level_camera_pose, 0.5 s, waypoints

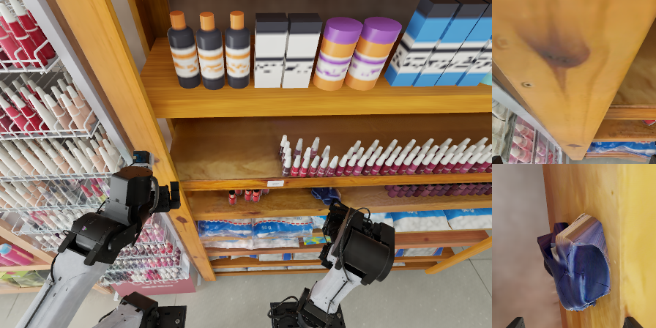R 317 787 435, 15 34 93, -7 94 -34, 64. L -233 542 365, -4 57 82, 100 1 5, 95. Camera 836, 0 78 63, 100 0 0
R579697359515534593493594466064 L442635341496557582600501505095

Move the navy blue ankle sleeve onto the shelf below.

R577694352513538591493592462066
